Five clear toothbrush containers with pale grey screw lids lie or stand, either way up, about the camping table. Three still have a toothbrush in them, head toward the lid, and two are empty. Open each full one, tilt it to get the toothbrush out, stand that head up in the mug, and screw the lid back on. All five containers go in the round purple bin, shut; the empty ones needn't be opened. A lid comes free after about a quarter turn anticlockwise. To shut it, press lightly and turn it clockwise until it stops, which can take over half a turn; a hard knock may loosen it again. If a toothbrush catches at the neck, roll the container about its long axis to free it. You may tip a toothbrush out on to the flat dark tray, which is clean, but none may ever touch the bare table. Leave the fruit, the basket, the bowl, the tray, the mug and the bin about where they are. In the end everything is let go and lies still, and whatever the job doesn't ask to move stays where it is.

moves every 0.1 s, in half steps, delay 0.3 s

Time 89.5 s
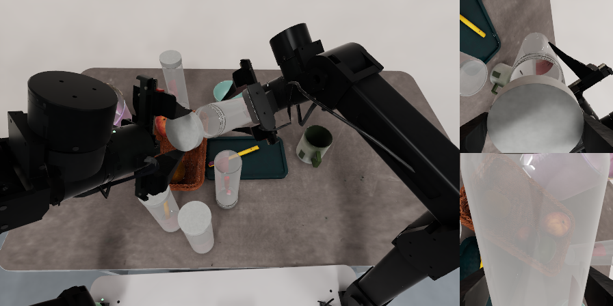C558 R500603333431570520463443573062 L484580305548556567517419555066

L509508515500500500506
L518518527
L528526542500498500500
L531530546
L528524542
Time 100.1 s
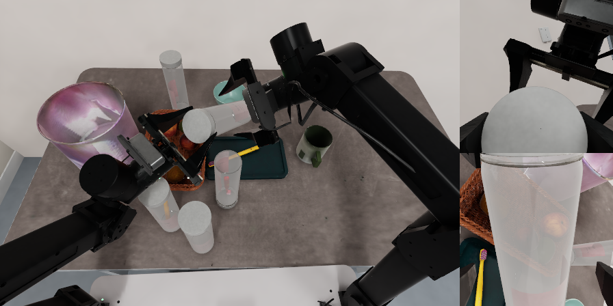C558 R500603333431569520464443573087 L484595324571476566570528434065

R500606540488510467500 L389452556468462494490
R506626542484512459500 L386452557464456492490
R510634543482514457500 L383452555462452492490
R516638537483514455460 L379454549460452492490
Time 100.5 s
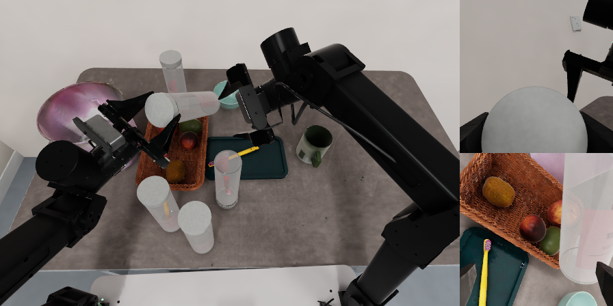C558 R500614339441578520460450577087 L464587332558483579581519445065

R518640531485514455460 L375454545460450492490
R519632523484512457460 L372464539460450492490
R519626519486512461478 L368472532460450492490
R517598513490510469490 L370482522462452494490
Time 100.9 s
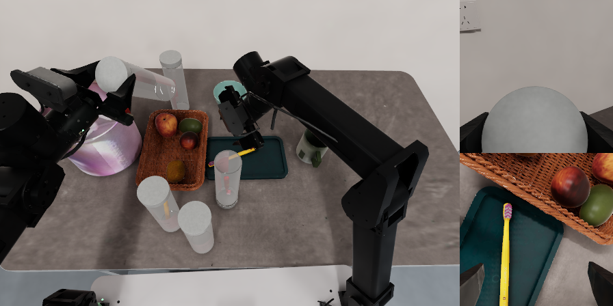C558 R501640347466593515456471585056 L442576342531500595595506470065

R514572507491506477500 L377486515466454496490
R508534502495504488500 L405494508474464498490
R504514498496502494500 L428496504480474499490
R502506494 L464498500490488497490
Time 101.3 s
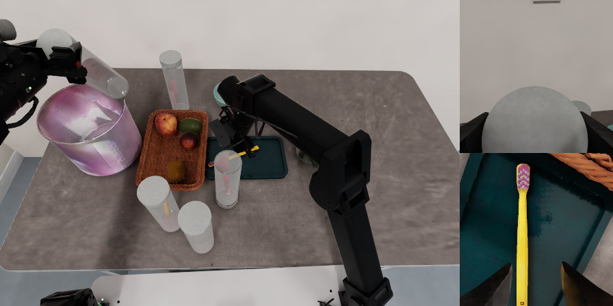C558 R504659350486599510457485589035 L417570347501521598600500499065

R502506494 L486498499496494498490
R502508494 L500496500
R502506496 L500492500
R502506496 L500492500
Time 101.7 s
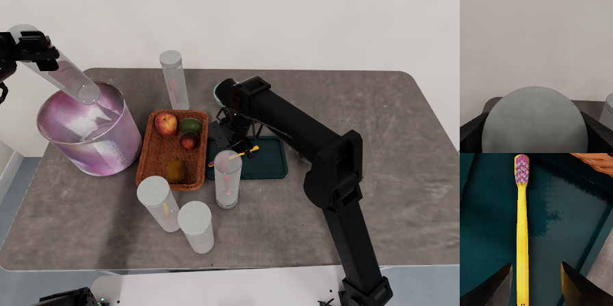C558 R504660350488599509457486589035 L408571347490531595599500511065

R500504498 L500492500
R500504498 L500492500
L500494500
hold
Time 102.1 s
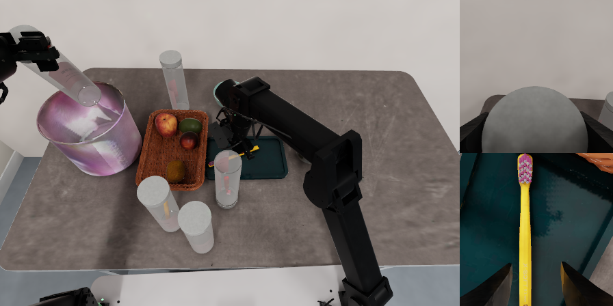C558 R504660350489599509457487589035 L408571347490531595599500511065

hold
hold
R498516500 L497516512498500500490
R496534496502500502500 L493536522494498500490
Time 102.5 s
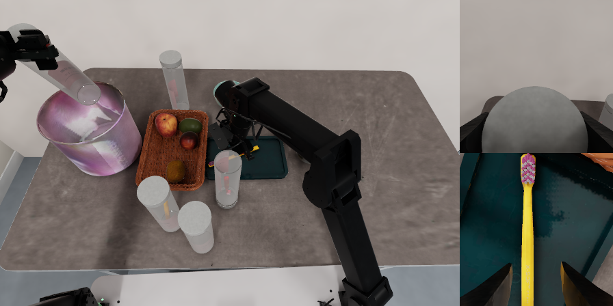C558 R504661350489599508457488589035 L408570347490530595599499511065

R494544496 L486570537486496499490
R492542500 L479592549480492497490
R492530504 L477600555478492497490
R496526506 L477600555480492497490
R496520504 L477598553480492497490
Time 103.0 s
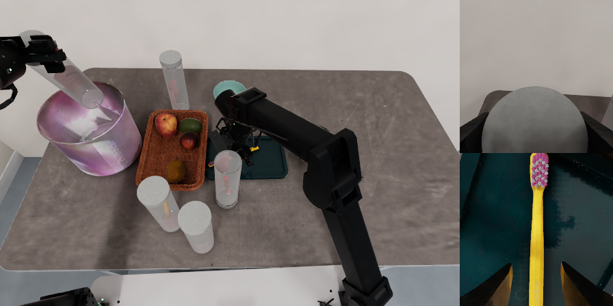C558 R504669348489599508457488589035 L406580353488537592599500513065

R498518502 L477600555480492497490
R500512502500502500466 L477598553480492497490
R500506502500502500466 L479592553482492499490
R500506502500500500479 L481574547486494499490
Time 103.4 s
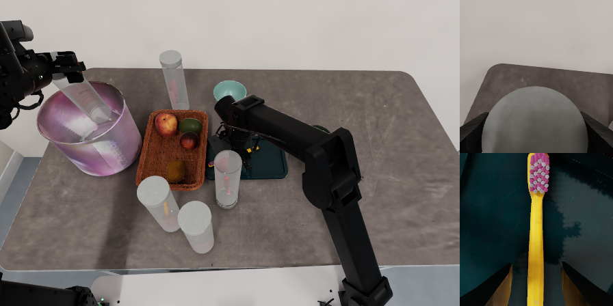C558 R504673348488599509457487589035 L402600363484550585598500519065

R500504500500498500491 L484564539488494499490
R500504500500500500491 L486548529490496497490
R500504500500500500491 L489538523492496500490
R500504500 L491530518492496500490
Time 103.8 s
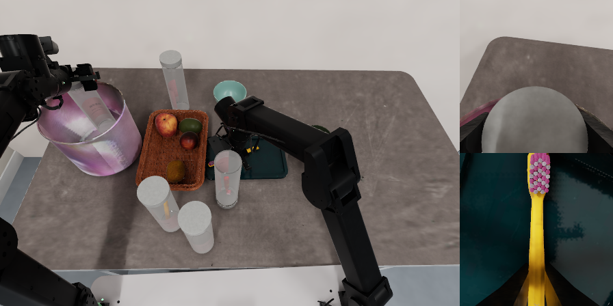C558 R504673349488599509457487590010 L399615372481559579597501522065

L493528512492498500490
L496520506494500500514
L498512502496500500510
L500506500498500500508
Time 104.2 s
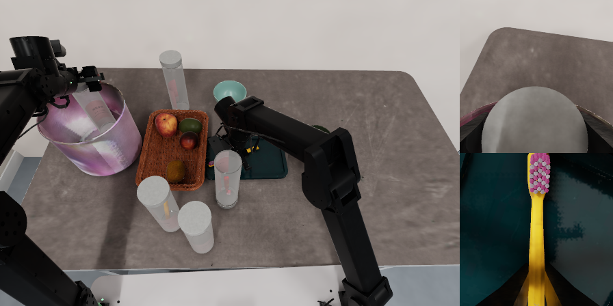C558 R504673349488599509457487590010 L397621376480562576597501524065

L500510498
R504482502 L503494486
R510464505 L506480474
R523430509502506504491 L511450451
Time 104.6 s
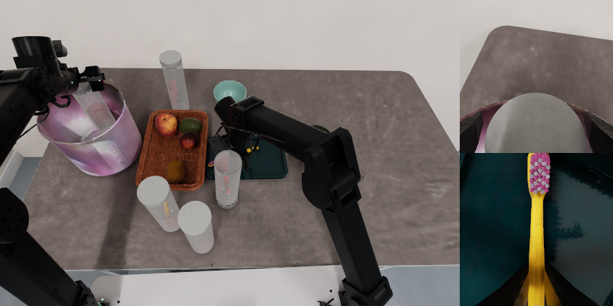C558 R504673349488599509458487590010 L397621377480562576597501524075

R535402514506512506491 L516430437
R553380527515530517491 L535434420
R562380532522548527491 L551446413494502498500
R570392536526560534491 L576472406492504498513
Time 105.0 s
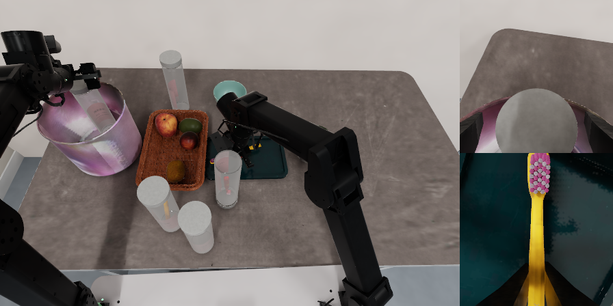C558 R507665350488599511460485591010 L399611370480561576597502524075

R568402540530564538491 L588494405492506500513
R566410538532564540491 L596510405492506500508
R568412536534564540491 L594512405494506500500
R570414536536562540491 L592516405496506500500
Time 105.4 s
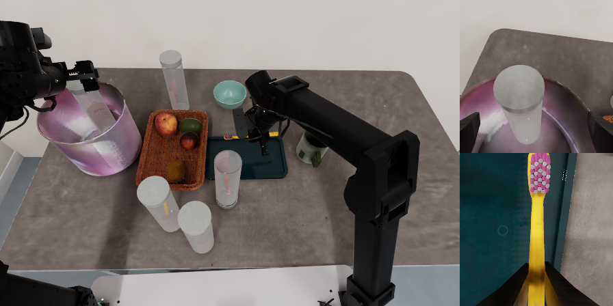C558 R520647355479593531495468594010 L412602353482562577598502521086

R574418536536562540491 L590518403496508500500
R580430535536564542491 L586522403496508500500
R582440533536564542491 L584524403498508500500
R582450531537564544491 L580528401498510500500
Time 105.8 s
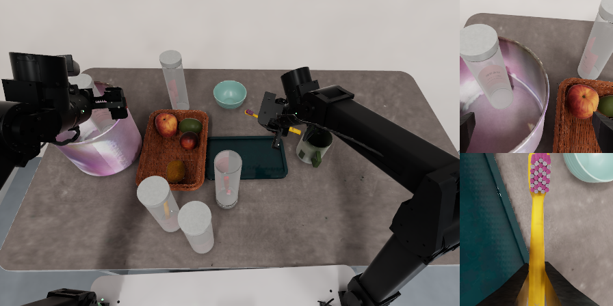C558 R534636360476579556539454580010 L431602336488562577599502514087

R580454529539562546491 L578530398500510500500
R575458524539562546491 L574530396500512500500
R571460522541562549491 L570530396502512500500
R567458514541560550491 L566530396504514500500
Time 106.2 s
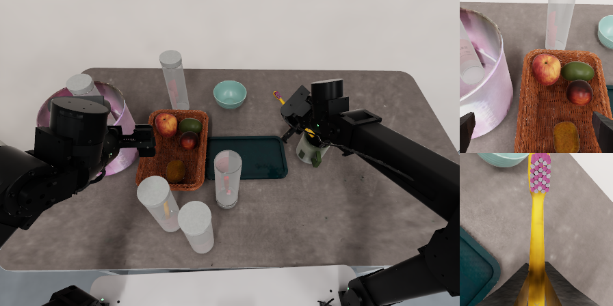C558 R549633364485562577575456549010 L449606317496561579600501504087

R568454508543560551491 L562528393506516500500
R570448498545560551491 L558518393508518498500
R577450492545560549491 L556508391512520499500
R579438481543556547491 L550510399514520501500
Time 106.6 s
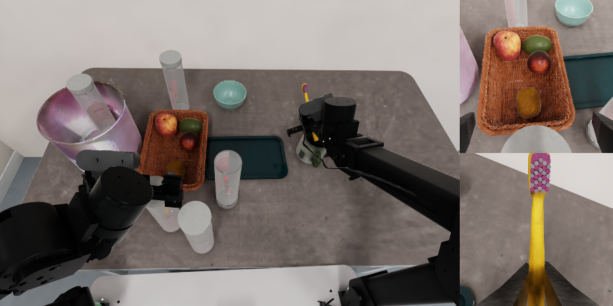C558 R561632365502543590596474510010 L465610297509559580599499490087

R578428473544552543491 L544514406514518503500
R566432474538542534491 L526516431512512501500
R553448479529532526491 L515514453510508501500
R531466488517518513491 L501506482508502500500
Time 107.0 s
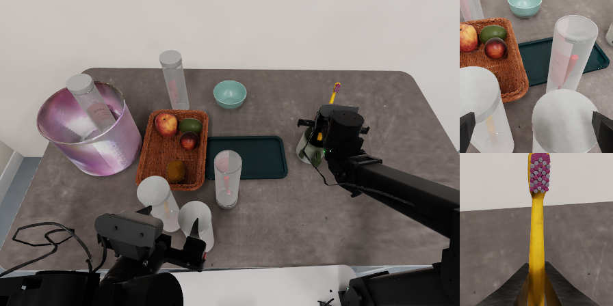C558 R573626362525526593596502474010 L478613276524553581596499472087

R516472495512510507491 L492504498506500504500
R508476498508504502491 L488500505506498504500
R506478498506504502491 L490500505506498506500
R506478498506504500491 L490500505506498506500
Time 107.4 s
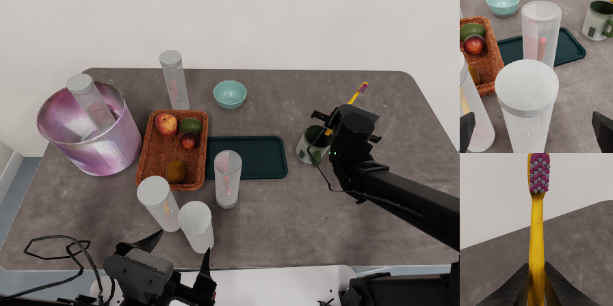C558 R579622360535520592592514462010 L481615270528551581595498468087

R506478498506502500491 L490500505504498506500
R504484500 L492500504
R502490500 L496500502
R500494500
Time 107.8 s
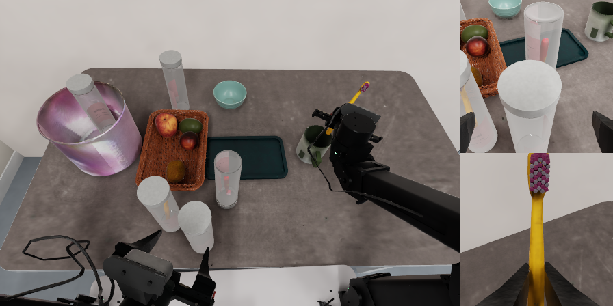C558 R579621359535518592591515462010 L480615270527550582595500469087

hold
hold
hold
hold
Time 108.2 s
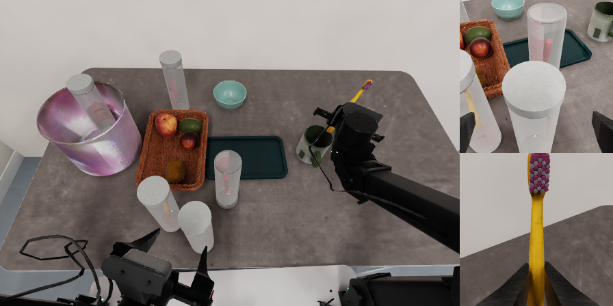C558 R580619359536517592591516462010 L480615270526550583595501469087

R494518498 L503508514
R490536495 L508518527
R482566491 L518528541
R479580487 L525536548
R479578485 L527532544498506498500
R481568487 L528526536498508498500
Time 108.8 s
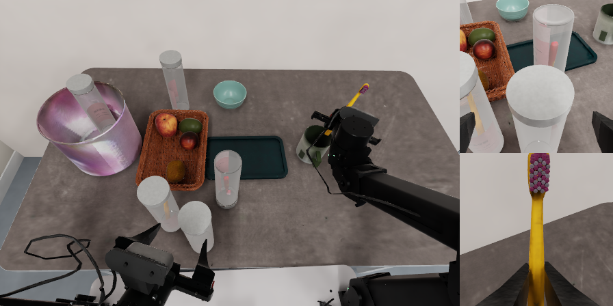C558 R578626359535518592591515462010 L480617276524549584596501472087

R486552491504504502491 L524520527498508498500
R488544491 L521516523498506498500
R492532492 L515508511498504498460
R492530492 L512502503500504498460
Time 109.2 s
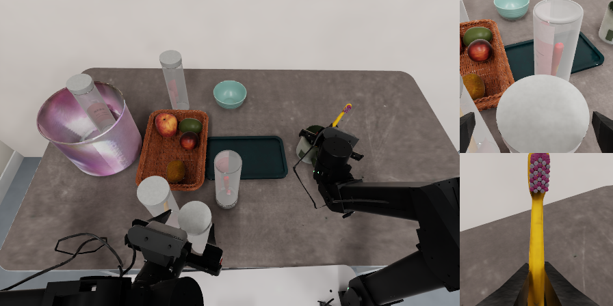C558 R574641356535518592591514462010 L483623284525549583596501471087

R496516496502500502519 L508502496498504498460
R498508498502500502519 L508500496498504498460
R500502498502500502515 L506500496498504498460
R500506498 L506502498498504498460
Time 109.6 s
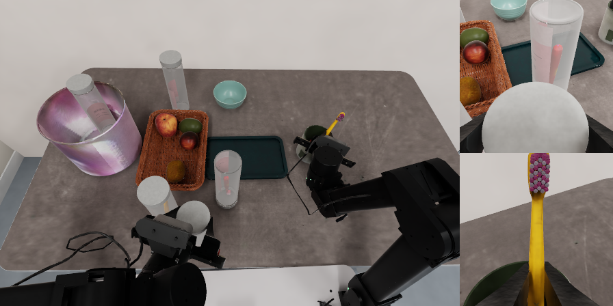C558 R573646355536517592591515462013 L484624285525549583595502470065

R493504478 L506480498
R484500459 L506460498
R472490430 L496420498498498496490
R465486412 L484394497496498494490
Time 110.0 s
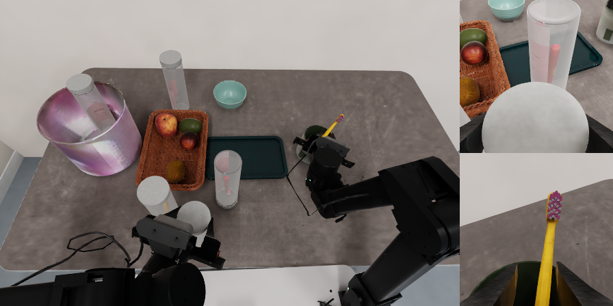C558 R572646354535517592591516462027 L484624285526550583595502469065

R445470417500490498500 L470378496495496490490
R428454430502480496500 L460374494493496490490
R407440444502470496540 L450376493491494487490
R399436454500464494540 L444380493491494487490
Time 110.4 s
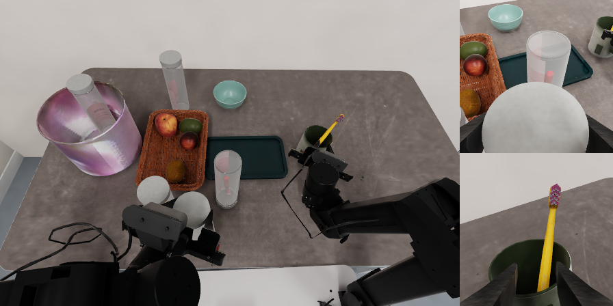C558 R564641340532516593592517466027 L483605285529550582595496469065

R396432458500460492540 L436386494491494487490
R394434458503458490529 L430390496491492487490
R391436454505454490517 L424400502491488487490
R389438449505454490507 L419412507493486490490
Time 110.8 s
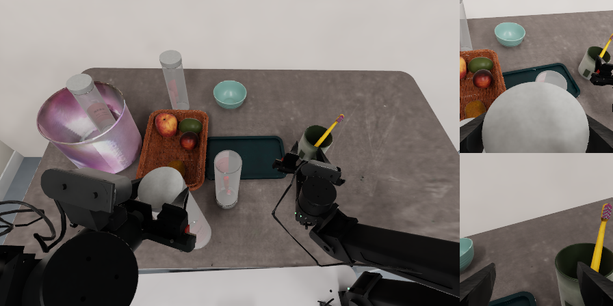C558 R545626331510511599598519488071 L474580284532551580595484473065

R385450441505454488500 L418436527498478498490
R381462437505454488500 L419456547504470504490
R382480431507454486500 L414476567507462514490
R380486427507454488500 L407482577509460517490
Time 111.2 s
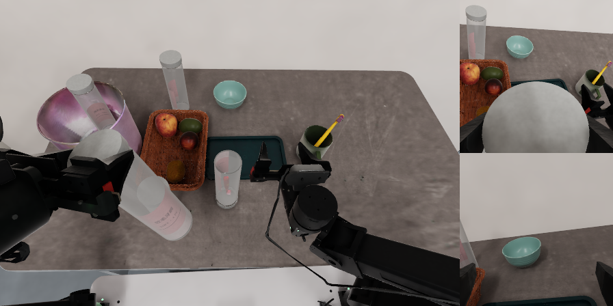C558 R524613321481506598597516518087 L459561286528550582595473484065

R382494421509454488500 L416488593511460519490
R383494417509456490500 L430492608511462519490
R394510422509458490500 L439498619511464519490
R406524430509462490500 L439500623511466519490
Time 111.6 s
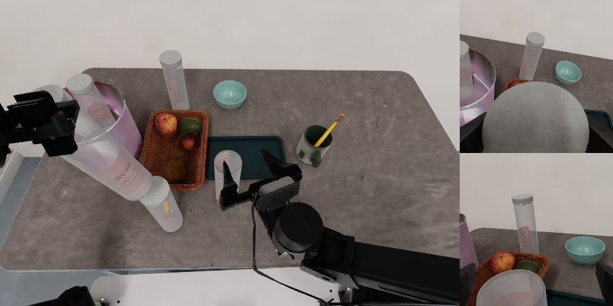C558 R502610307453505588588508547087 L441558300498548588598483512065

R425564446505464490500 L435500620511468517490
R435592454500464492500 L429500620511470517490
R448610461498468492500 L429504612511472515490
R454606465498468494500 L432504604513474515490
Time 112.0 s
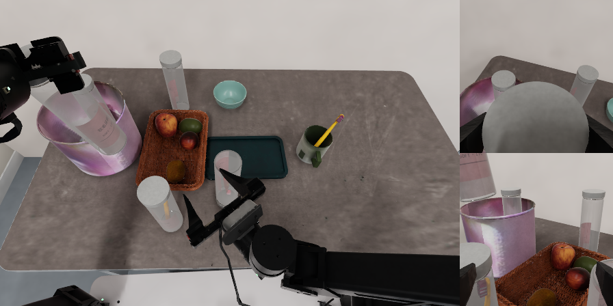C558 R484617295433506574574501568087 L429560323471543586594493535065

R469578474498476498500 L445500579511480511490
R479554481498482500500 L459496558510484509490
R490522491500492502500 L478494529506492506490
R496506496 L489488509506496502490
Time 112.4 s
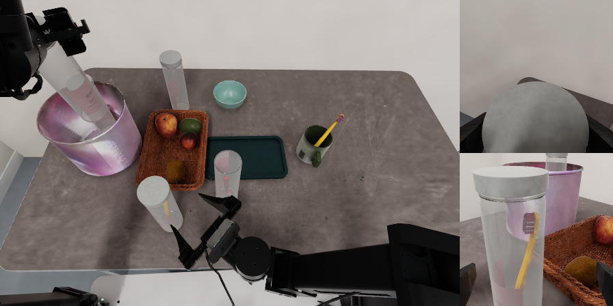C558 R475638288420513559559498581087 L417563342454536581587500549065

L496488502
L496490500
L498490500
L498490500
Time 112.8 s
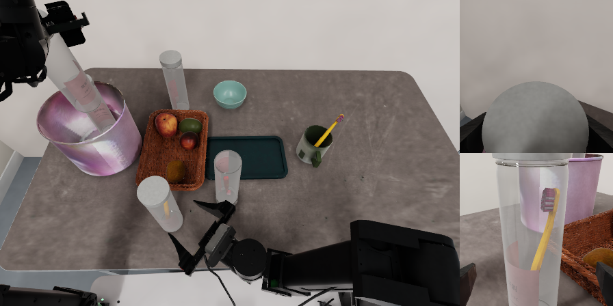C558 R474641287418512556556499583087 L415563346451535580585501552065

L498492500
L498494500
hold
hold
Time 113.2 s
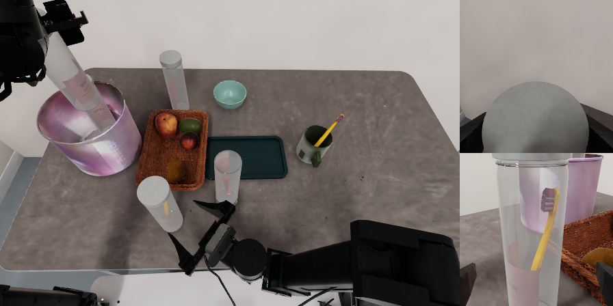C558 R474641287418512556556499583087 L415563346451534580585500552065

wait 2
R485502509 L500520508
R473504516 L499542516496502500490
R456508527 L498578528492504498490
R448514533 L500600538490506495490
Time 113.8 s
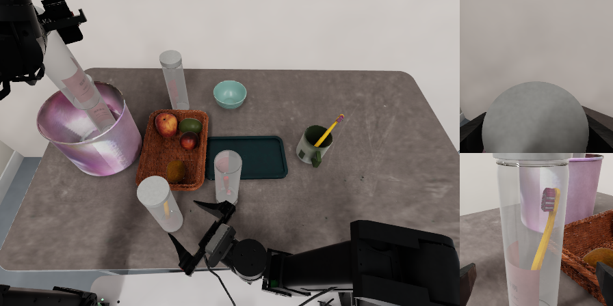C558 R473641288418512556556499583087 L414563346450533580585500553065

R452516529 L501610544490506493490
R460514526 L501608544492506494490
R469512520 L501610544492506494490
R473512516 L501610544492506494490
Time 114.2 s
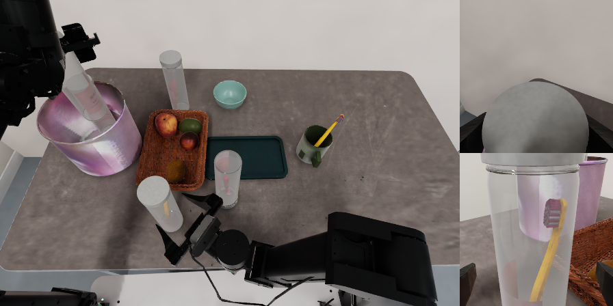C558 R464642293418511557557499582087 L413580351452539579586502552065

R485512509498498498460 L501608546492506494490
R496508504498498498460 L501608544492506494490
R500506502498500498460 L502594538494506494490
R500506502500500498460 L502582532494506494490
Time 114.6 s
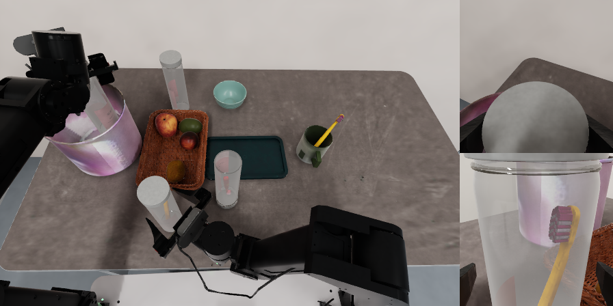C558 R459642296418511556557499582075 L413601359455545577587503549065

R500506502500500498460 L502560526496504496490
R500506500500498498460 L503552520
R500506500 L503540514
R500506502 L503534512498504498490
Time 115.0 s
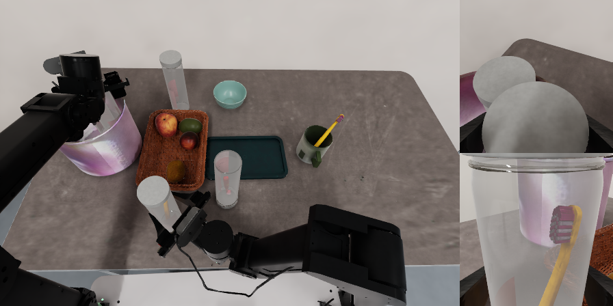C558 R459643296418511556556499583063 L412616365458549576588502548065

R502506500 L504520508498504498514
R502506500 L504514504496502498510
R502504500 L504510502498502498508
R500504500 L504510500
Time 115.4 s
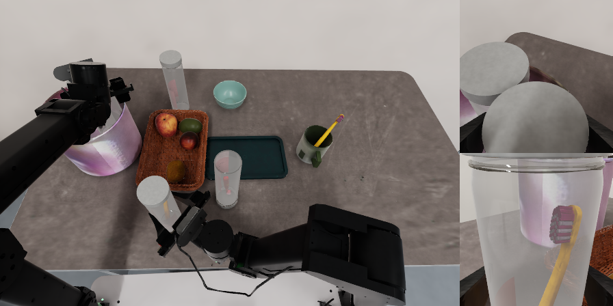C558 R459643296418511556556499583063 L412621367458550576588502547065

R500484500 L504510500
R500462500 L504512500
R500418506504490496490 L502510498
R493376512512478499490 L502508498
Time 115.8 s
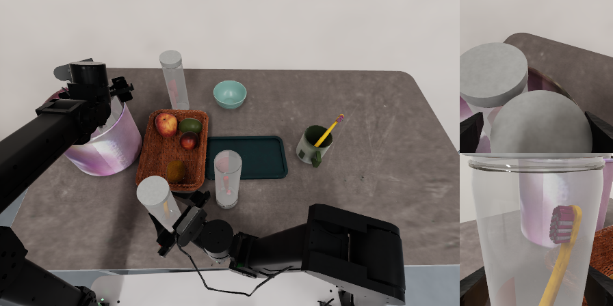C558 R459642296418512555556499583063 L412621367459549576588501547074

R496358526520458495490 L502506498
R500370530527444488490 L500504500
R510406541527438482490
R515434545527436480490
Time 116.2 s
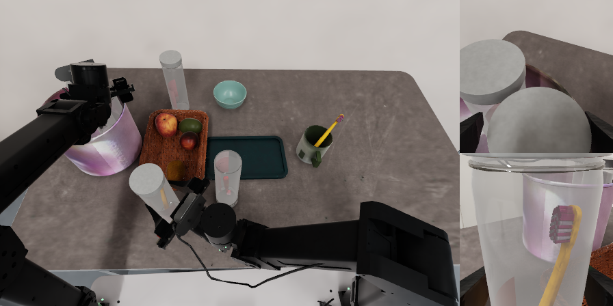C558 R459625300412513546545491589063 L413622367459550576589501546074

R509470551521440475490 L507484486
R501490552519444475490 L514468473
R523496543517450475490 L527438447
R552490535519454477490 L536420432
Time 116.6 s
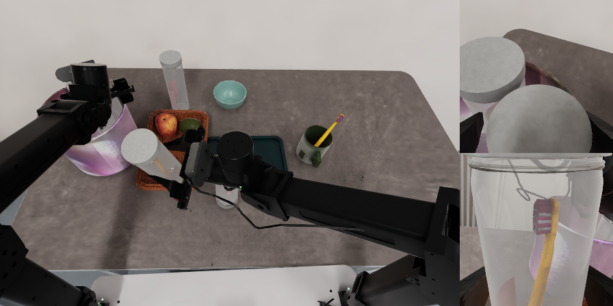C558 R462612312403522514509474596063 L413622366460551576589502546074

R577476521525458481490 L556418427498510500500
R586474507529462486490 L572424432494522500500
R578470503537472486490 L598438440488542499513
R566464506547482487490 L619448447486558499513
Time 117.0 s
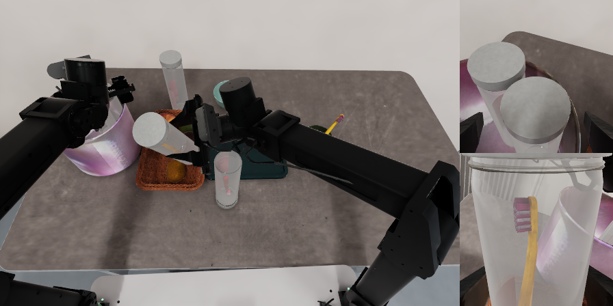C558 R470611322408537492478465591063 L420609356462551577590502543074

R571474524537502480490 L631458450484568501508
R586482543526522473490 L635462450486570501500
R599494554510536471490 L633466446486572501500
R603502554500544470490 L632466442488572499500
